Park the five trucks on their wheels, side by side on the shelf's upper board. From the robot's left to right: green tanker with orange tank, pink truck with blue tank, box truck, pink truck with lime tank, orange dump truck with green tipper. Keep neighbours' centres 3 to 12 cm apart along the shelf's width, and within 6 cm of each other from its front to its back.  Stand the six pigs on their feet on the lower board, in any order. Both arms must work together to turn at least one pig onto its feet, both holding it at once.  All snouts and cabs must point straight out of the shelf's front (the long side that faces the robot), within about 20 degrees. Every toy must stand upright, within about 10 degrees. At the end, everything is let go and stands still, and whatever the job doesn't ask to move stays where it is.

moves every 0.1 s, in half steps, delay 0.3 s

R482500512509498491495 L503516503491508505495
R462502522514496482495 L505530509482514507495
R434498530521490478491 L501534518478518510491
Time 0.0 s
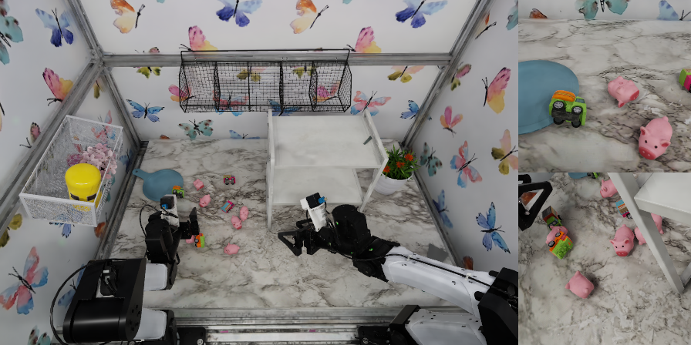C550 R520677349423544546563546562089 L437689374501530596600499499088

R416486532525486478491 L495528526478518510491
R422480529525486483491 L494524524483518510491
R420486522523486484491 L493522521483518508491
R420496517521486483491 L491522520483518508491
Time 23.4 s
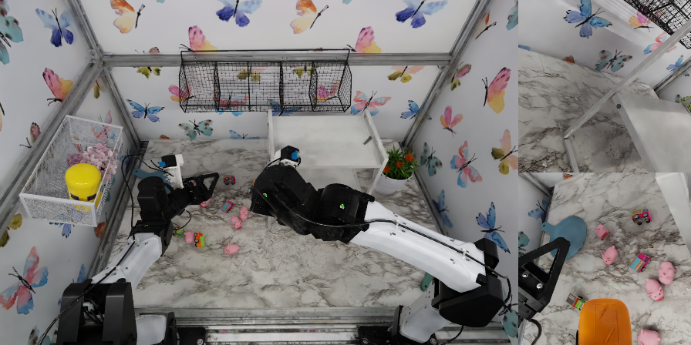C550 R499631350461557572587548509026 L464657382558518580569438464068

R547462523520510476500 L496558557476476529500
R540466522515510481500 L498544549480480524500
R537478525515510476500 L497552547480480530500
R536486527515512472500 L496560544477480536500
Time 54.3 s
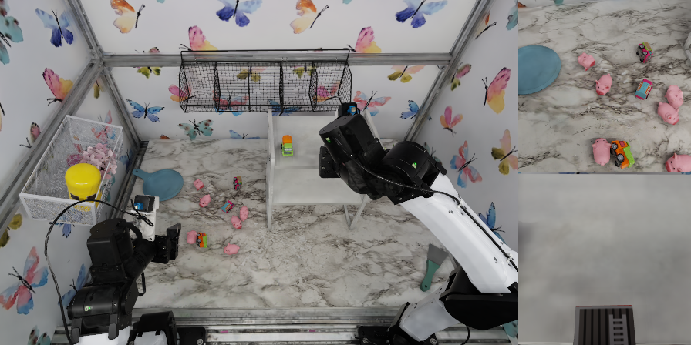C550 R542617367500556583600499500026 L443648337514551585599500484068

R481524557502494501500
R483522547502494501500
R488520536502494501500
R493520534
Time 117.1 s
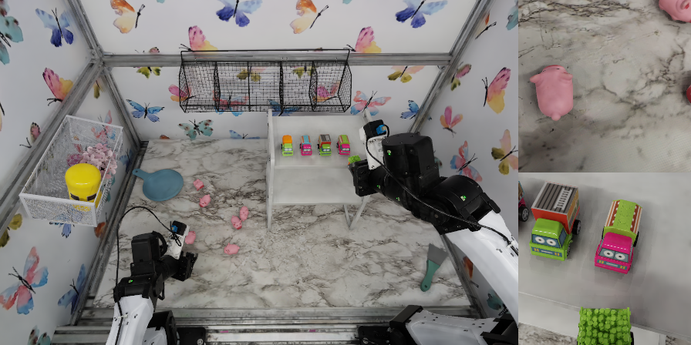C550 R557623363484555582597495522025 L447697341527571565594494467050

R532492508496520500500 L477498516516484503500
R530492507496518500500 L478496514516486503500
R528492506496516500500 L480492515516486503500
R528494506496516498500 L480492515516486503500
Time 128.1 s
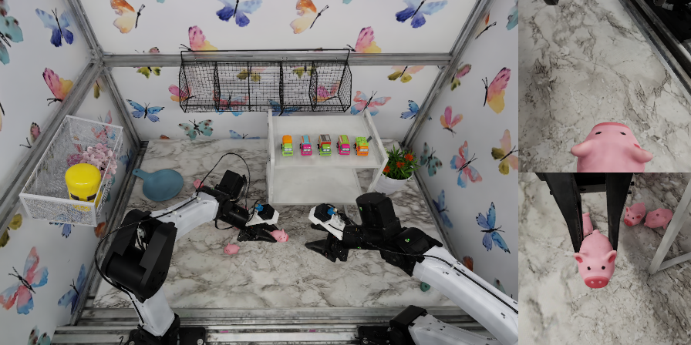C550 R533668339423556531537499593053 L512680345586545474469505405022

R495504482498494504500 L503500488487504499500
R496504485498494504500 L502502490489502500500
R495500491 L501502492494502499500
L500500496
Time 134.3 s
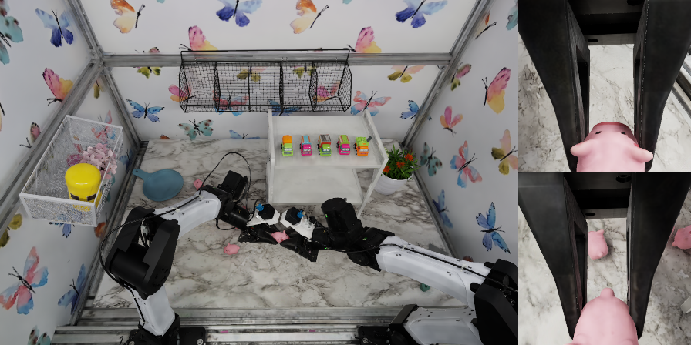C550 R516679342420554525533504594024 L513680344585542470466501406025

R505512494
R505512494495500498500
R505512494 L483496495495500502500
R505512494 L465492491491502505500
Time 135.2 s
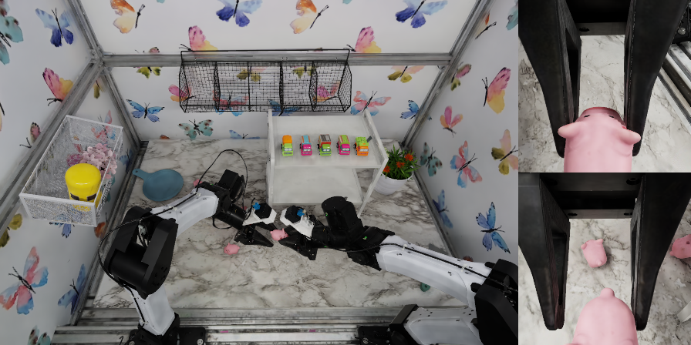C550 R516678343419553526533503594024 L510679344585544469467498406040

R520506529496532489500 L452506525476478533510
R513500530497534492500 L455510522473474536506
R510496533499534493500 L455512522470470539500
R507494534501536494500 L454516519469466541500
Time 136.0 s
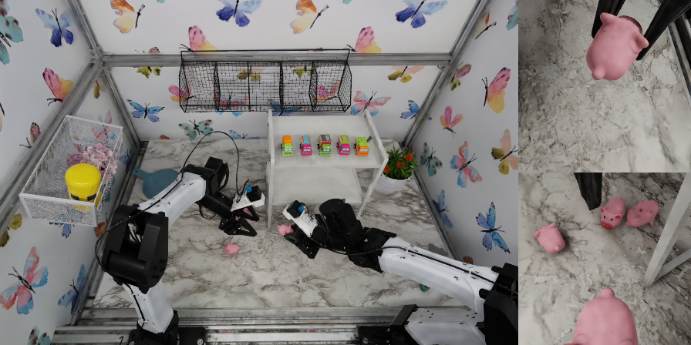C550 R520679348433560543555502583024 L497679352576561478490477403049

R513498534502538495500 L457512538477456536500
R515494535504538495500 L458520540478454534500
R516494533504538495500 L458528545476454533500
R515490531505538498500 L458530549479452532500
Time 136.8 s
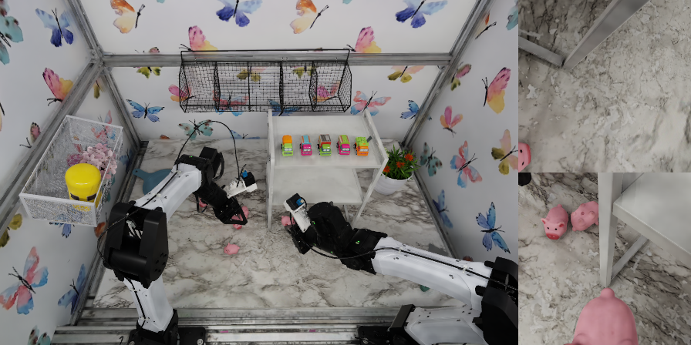C550 R522678353451562562577498563024 L487683363559580490536463415049

R519484526511538500500 L454524558488448527500
R519480526511538500500 L453522560490446526500
R520480524513538501500 L453520560493446525500
R519478522513538501500 L452520559495446526500
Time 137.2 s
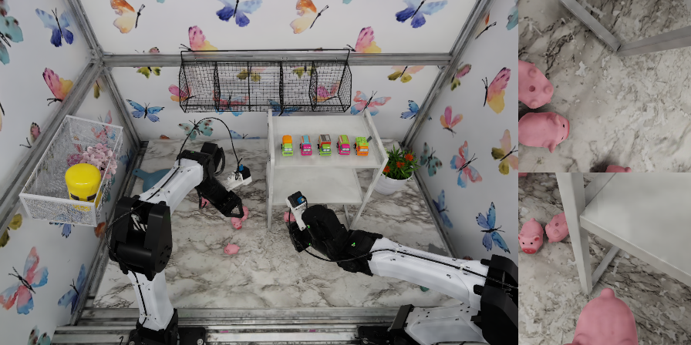C550 R523677356461560570586496551024 L482687370548587496559464428049

R520476520514538502500 L452518559496446524500
R520476520514536502500 L450518559498444525500
R521474518516536503500 L448516558498444523500
R521474516516536503500 L448514558501442522500
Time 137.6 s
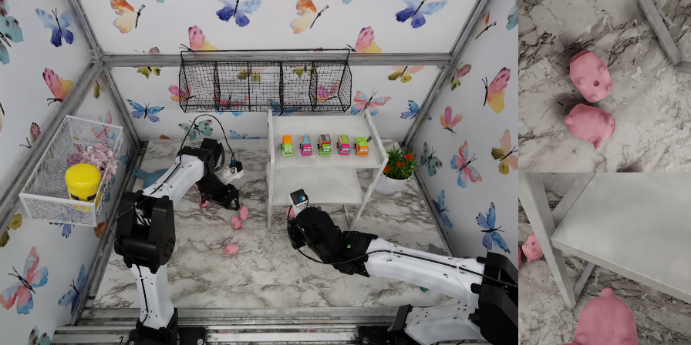C550 R524674357471556578592495538024 L477690377538593502579469446049

R522472514517536505500 L447512560501442522500
R523470512517536505500 L445512559504442521500
R522470510519536506500 L445510559505442522500
R520468509519536506500 L443510555506442520500
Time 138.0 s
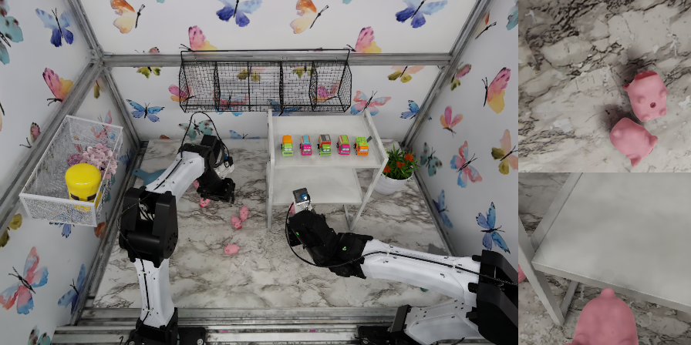C550 R525671359482549585597495524024 L471692385525596509593479471049

R521468507522534505500 L442508557507442518500
R516470503519530506500 L442508557509440519500
R509472500517524505500 L441506555512440518500
R504478502514518504500 L441504553512440518500
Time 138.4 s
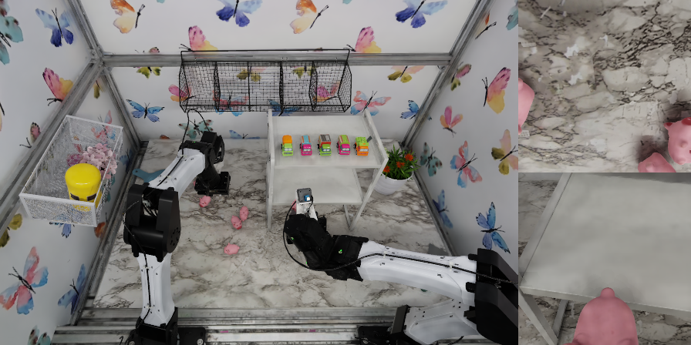C550 R526668359490543590599497512024 L466694391515598515599486493049

R506484505508514501500 L440502552514440517500
R508490506506512501500 L441502555514442517500
R508492506504510500500 L440502550515444515500
R506494505505508498500 L441502548515446515500
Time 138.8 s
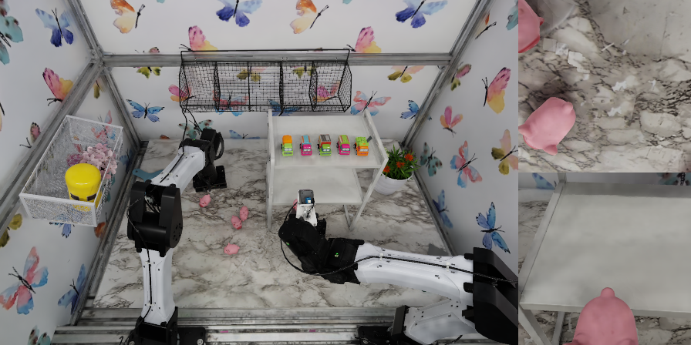C550 R527665358496537593600499505024 L461695398504598521598493518049

R506494505503508497500 L443500545518448514500
R505496504503506497500 L454498534514460513500
R503496503 L455498532514462513500
L456496531513464510500
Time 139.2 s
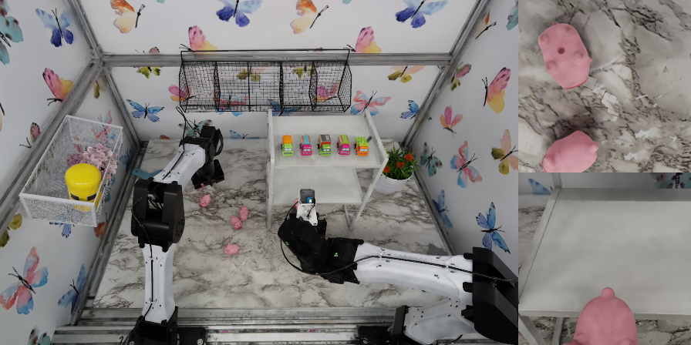C550 R527664359498536593600500502024 L455695404493596526591496541049

L456498531513466510500
L461498524511472509500
L463498523510476511500
L465498524510476511500
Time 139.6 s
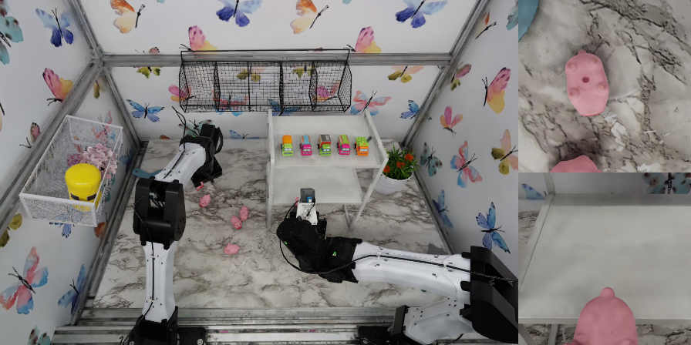C550 R528663359500535594600499500024 L451695408485595529583496556049

L464498526511476509500
L463498523511474509500
L462498520509476509500
L466498518507482510500
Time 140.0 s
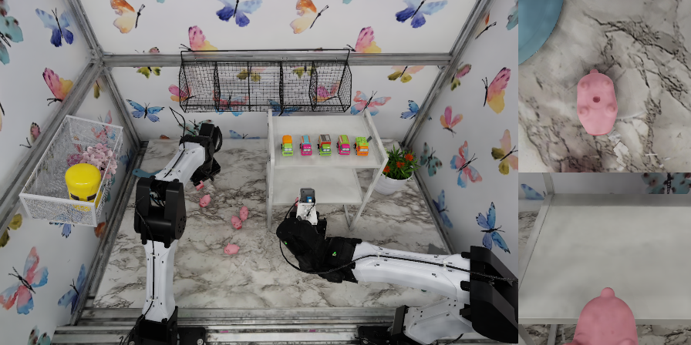C550 R528663359501535594600499500024 L449695410481593530578496563049

L472498514505486509500
L476500509503490508500
L477500507503492508500
L478500505503494508500
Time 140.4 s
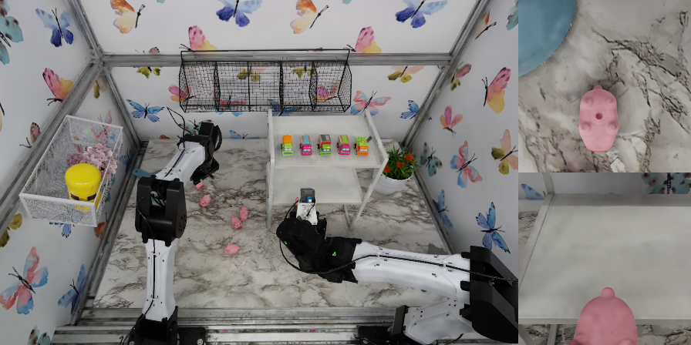C550 R528663359501535594600499500024 L447695412478592532573494568049

L478500505503494508500
L481502504501494507500
L485502504500496504500
L492502503
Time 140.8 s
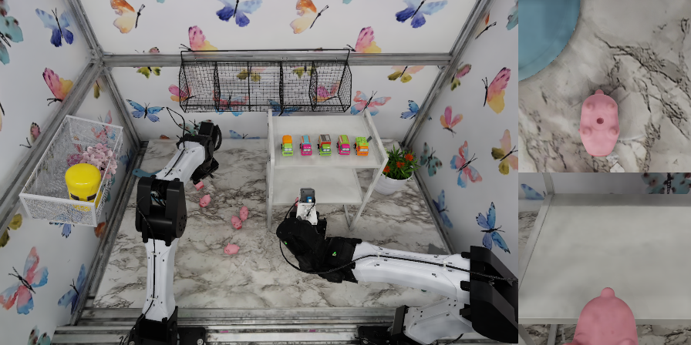C550 R528663359501535594600499500024 L447695412476592532572494569049

hold
hold
hold
hold
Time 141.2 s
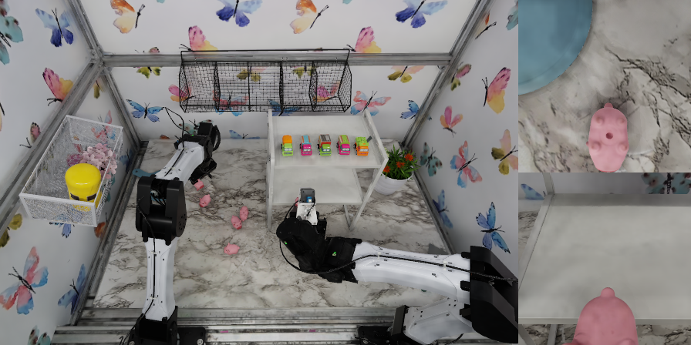C550 R528663359501535594600499500024 L444696413473591532570496571049

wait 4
R484498521500492504500 L500516511498506499500
R468496543503484508500 L499530522499512497500
R474500567503486508500 L492550527496512498500
R487502579504490506500 L490560528496510498500
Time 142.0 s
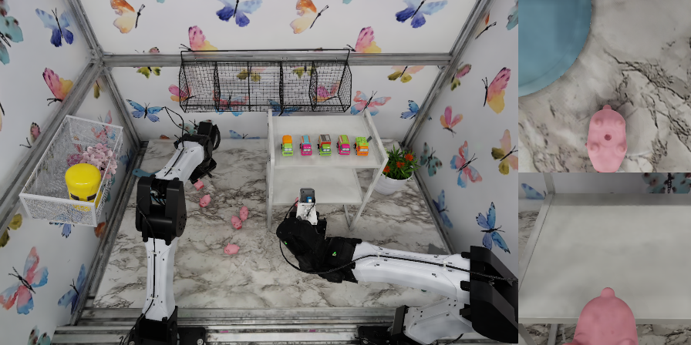C550 R527664359500535594600499501024 L444695413473591532570496571049

R492500562505492504500 L494548524497508497500
R492498551505494502500 L497538521500508496500
R495498541505496502500 L500528520502508496500
R500502539505498502500 L500526520503506497500
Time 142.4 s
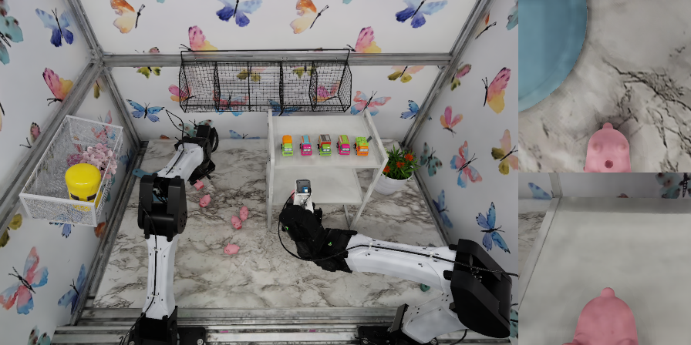C550 R526666368496536593600500504024 L442702416473591530572498569049

R504502535 L500528515502506496500
R503502528 L499528513
R502504521 L498526510
R503508519501500503500 L499528506
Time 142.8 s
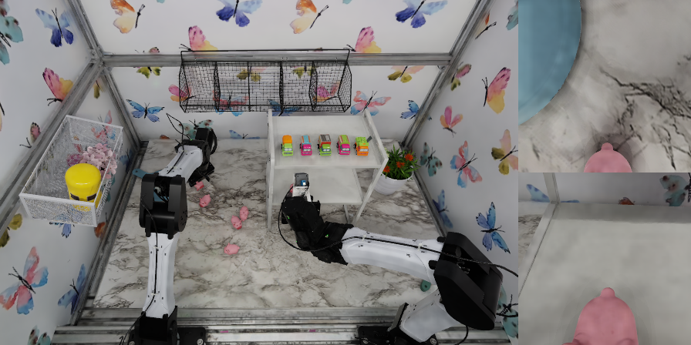C550 R526668375495535593600499506024 L441706417474592530573498568049

R504510515 L500530504497504497500
R505514513 L502534501495504498500
R506514511500502500500 L501538498495504498500
R507512510 L500528500
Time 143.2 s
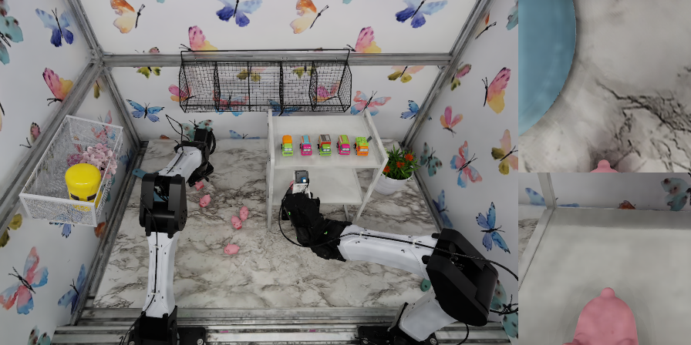C550 R526669378495535594600500506024 L440708419474591532573497568049

R508508508 L501518503
R506504505 L504514502
R506502505 L504514500
R506502505 L504514500
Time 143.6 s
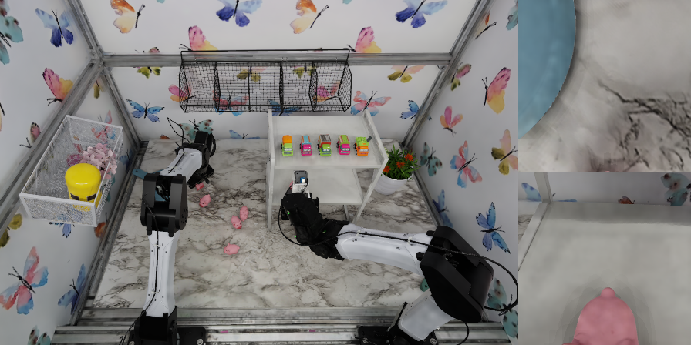C550 R526671379495536593600499506024 L439711419474592530573498568049

R506504505 L504514500
R505504502 L503514497
R503506499 L502514496
R503508497 L500510496
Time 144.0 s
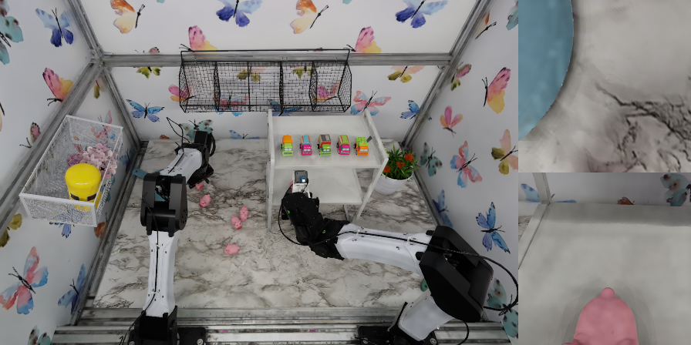C550 R526671379495535593600499505024 L440711419475592531573498568049

R503508497 L499506497
R503508497
R501504498
hold
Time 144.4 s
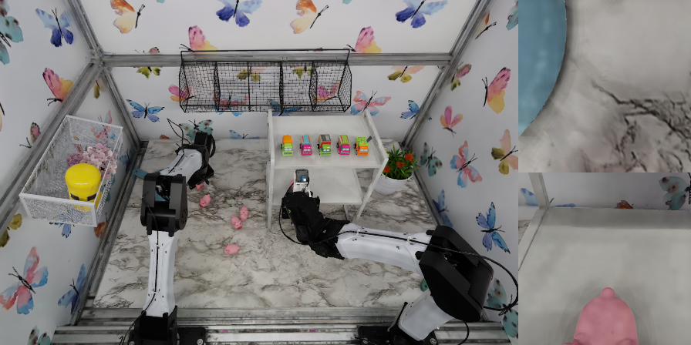C550 R527671379495535594600500505024 L440713419476592530574497567049

R500502500500500500520 L501500498499498502495
R500502500500500500520 L501500498500498500495
R500502500500500500512 L500500500500498500491
L500498500500498500491
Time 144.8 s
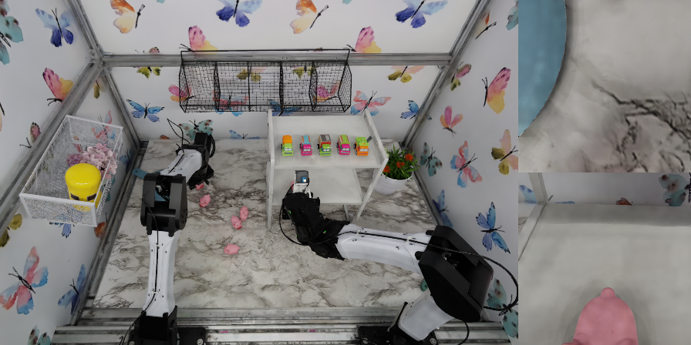C550 R527671379496535594600500505028 L440713419476592530574497567049

L500498500500500500491
L500498500500500500491
L500498500500500500491
L500498500500500500491
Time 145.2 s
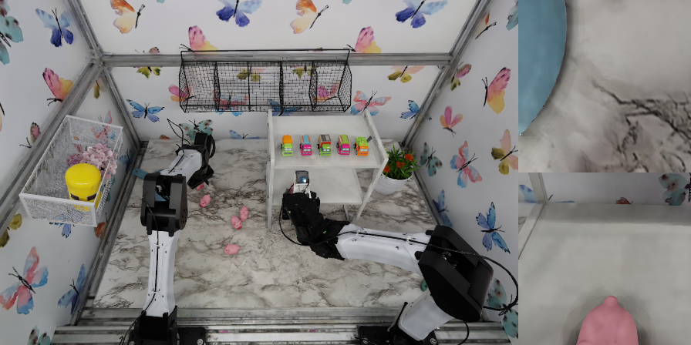C550 R527671379496535594600500505043 L440713419476592530574498567037

L500498500500500500491
L500498500500500500491
L500498500500500500491
L500498500500500500491
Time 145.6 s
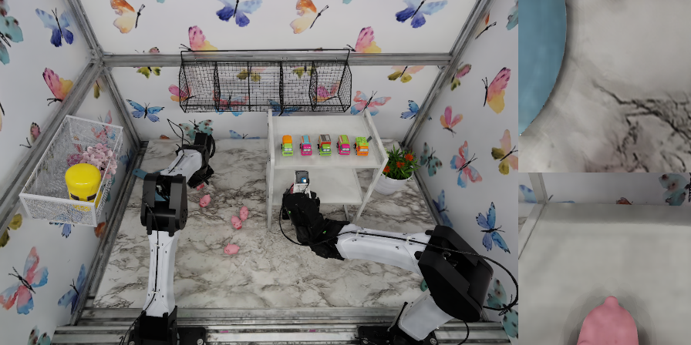C550 R527672379496535594600500505043 L440713419476592530574498567025

L500498500500500500495
L500498500500500500495
R502502496 L505476502504498500495
R502506495501502498500 L509454504507496499506
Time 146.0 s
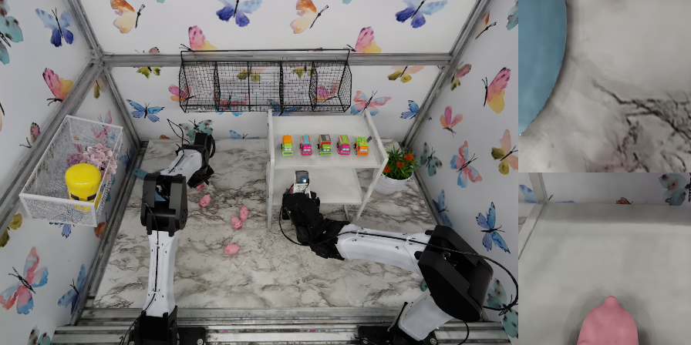C550 R527672379496535594600500505043 L440713419476592530574498567023

R502506490 L525428509516496498500
R502502486 L537402516526498496500
R502498486500504500500 L538394517528498495500
R504500480 L551382514535500496500
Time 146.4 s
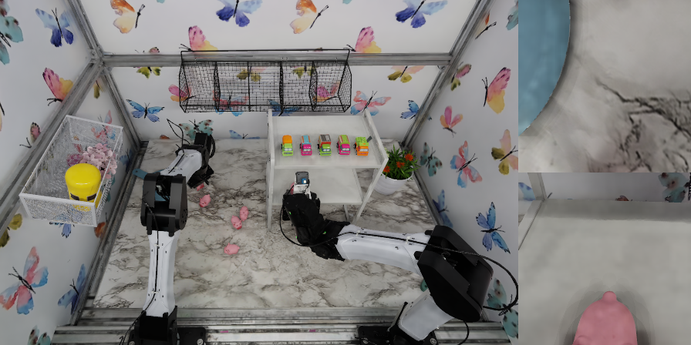C550 R527673379496535593600499505043 L440713419476593529574498568023

R506500472497504497500 L556386507536500494500
R509500471497504497500 L552402501534500493500
R508496462 L557402499536500492500
R508494458 L557400495537500490500
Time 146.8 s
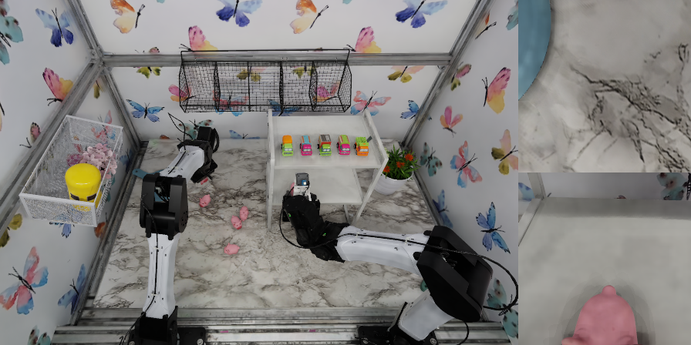C550 R527673378496535594600499504043 L445703419478590537573490567023

R508492458496502498500 L553406495536498492500
R505484459498502505500 L556400492538498488500
R502476457497500512500 L558398488541498487500
R500472461498500514500 L550408487536498488500
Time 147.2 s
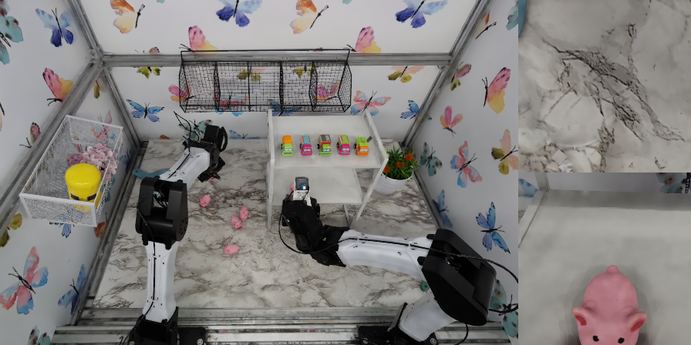C550 R527673374497535594600499504043 L454694417482587547574481565023

R496464461501500522500 L551402483540500485500
R491460461500498529500 L553400480540500483500
R490464463500498530500 L547408477538500484500
R488460464500496535510 L551404474539500480500
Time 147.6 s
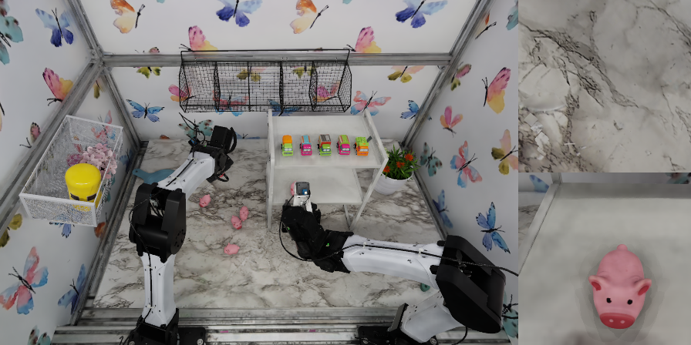C550 R525671369493536593600503506043 L463686413486581557573470561023

R485462465498494539510 L551402470540500478500
R486468468497494536506 L544412469536500479500
R483464469496492540500 L544408465538500478500
R483462470496492544500 L544408460539502476500
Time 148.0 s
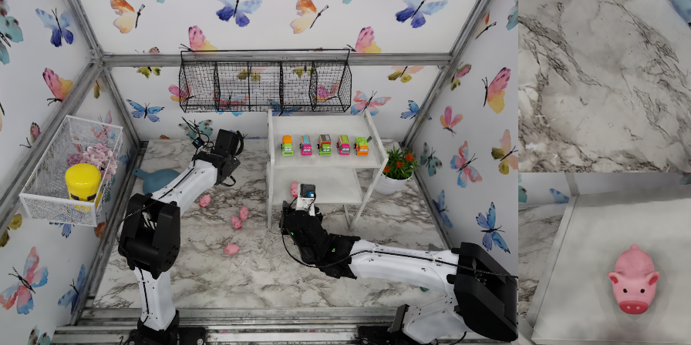C550 R523666364486534593598518508053 L471677406493574567571456555023

R484464473496492540500 L537418462535500476500
R483460470496492544500 L538414458536502474500
R479456469495490546500 L538412454537502471500
R483460470495490541500 L532424457533502475500
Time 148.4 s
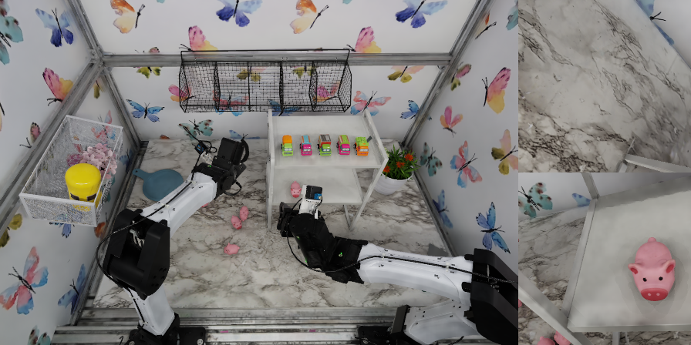C550 R521663361479534592594532510053 L477670400500567574569446548023

R482456468496490544500 L532422453535502472500
R481454465494488548500 L532420448536502468500
R483462469496490540500 L522434455530502472500
R484454467494488543500 L523428449532504468500
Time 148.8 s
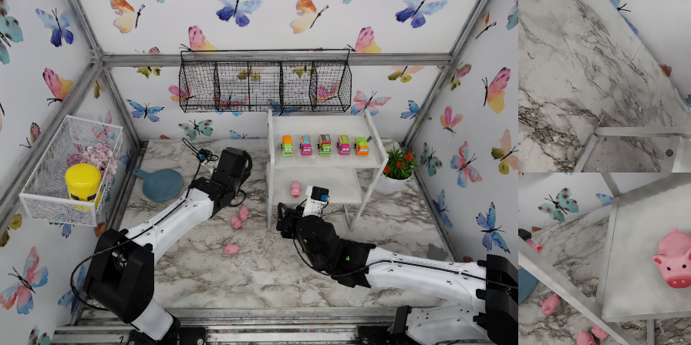C550 R519659357469531590586550513053 L483663391509557582563433539023

R483450464492488547500 L523424444533504464500
R486458468494488539500 L516438455528502471500
R485454465492488542500 L518434449528506467500
R485452460490486546500 L515436446530506463500
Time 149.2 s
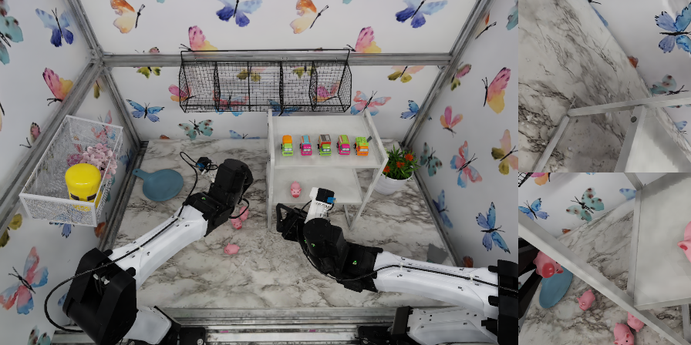C550 R517656354461528588576563514053 L486659383516549586557424532023

R484448453488482552500 L516440430529508458500
R485440450486480555500 L520432426528510456500
R487440450485480554500 L520420436529510454500
R490442449485478553500 L519420443527510453500
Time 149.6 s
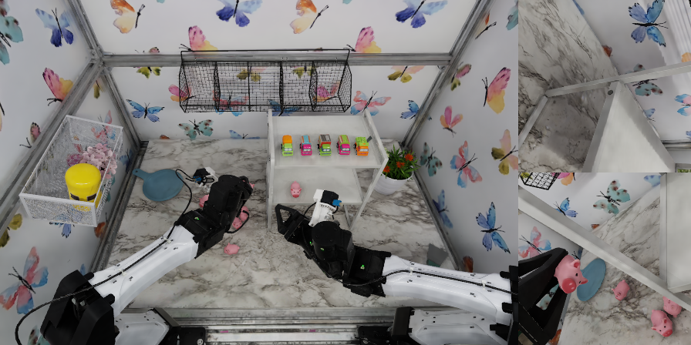C550 R515651349451523584563576515053 L489656374525539589548416524023

R492444448484478550500 L517418446525510454500
R493446447484478550500 L516418448524512456500
R494444445483476549500 L515414447523512453500
R497444444483476549500 L513416447521512452500
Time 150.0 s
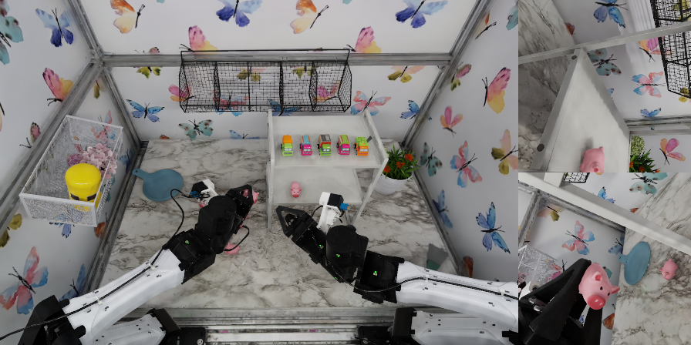C550 R513645343440516578542590514053 L492649363536525590534407513023

R501444444483474547500 L509418445520514454500
R501444444483474547500 L506420443518514454500
R502456457486480536500 L500436461516510463500
R500468471492486523500 L498452475511506474500
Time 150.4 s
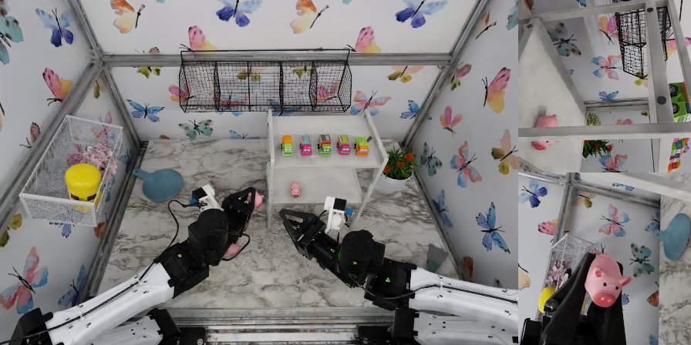C550 R513639337431508572521597509053 L496641355546512588517402504023

R499478482496492514500 L496466489510502483500
R499484487498494510500 L495474491508502488500
R501484487499494508500 L495474491508502488500
R501486487499494506500 L495476491508502488500
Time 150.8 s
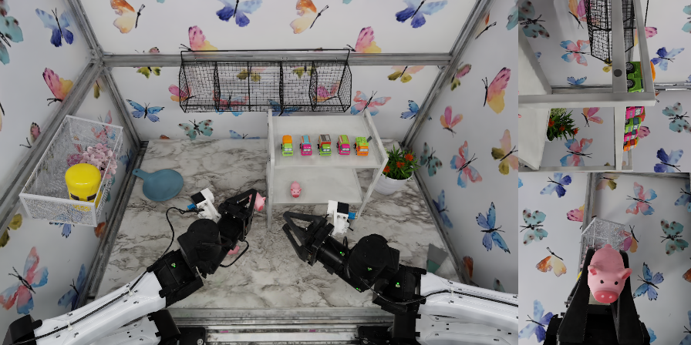C550 R513634332425501566506600505053 L497635350550502586505400499023

R500486489500496504500 L497478492507502490500
R501490492 L499482493505502494500
R500496496 L500488496
L501496498
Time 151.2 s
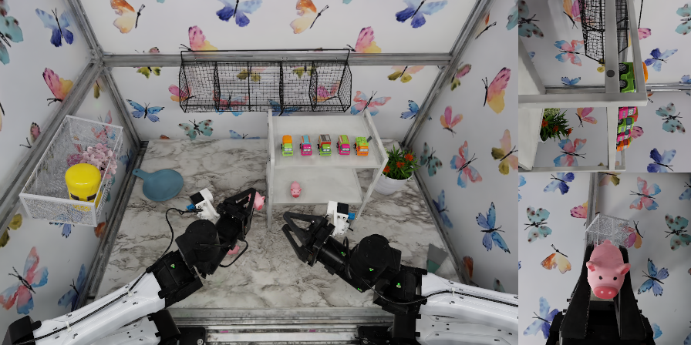C550 R513633331424500565503600504053 L496634350550499586502400498023

hold
hold
hold
R487488514503502503511
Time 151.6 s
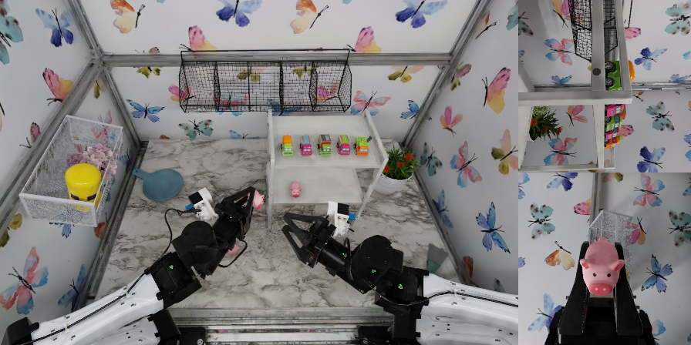C550 R513632330423499564502600504053 L496632349551496586499400496023

R473476525508504508511
R456478540506504507506
R449476545506504505500
R464470537508504506500
R471472531508502506500
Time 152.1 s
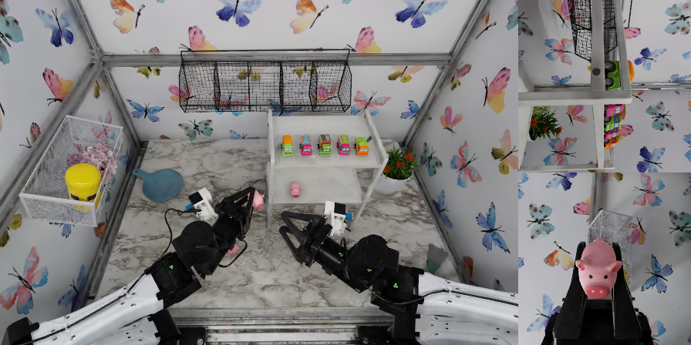C550 R510633332423499564502600504064 L496632349551496586499400496023

R476474529506502505500
R475478532505502502500
R480480524505502502500
R482484521505502502500
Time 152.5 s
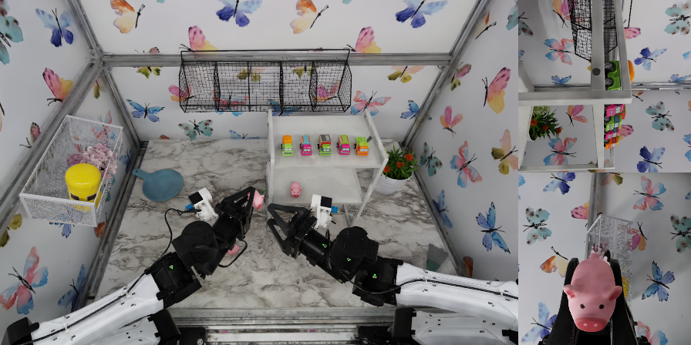C550 R504633337424499565502600504064 L496632349551496586499400496023

R485484519505502502500
R482484521
R484484521
R486484522
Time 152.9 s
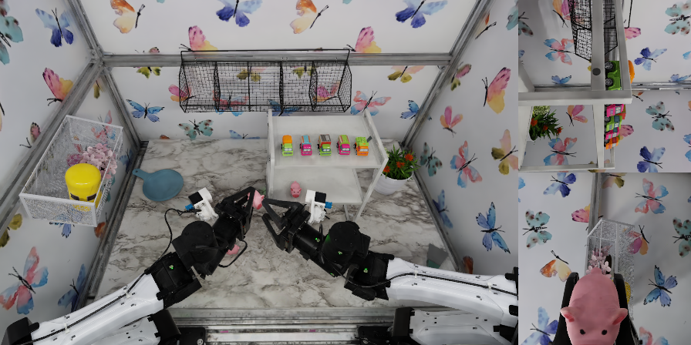C550 R502633339424499566502600504064 L496632349551496586499400496022

R485484524
R487484520
R491484516504502500495
R495486511504502500495
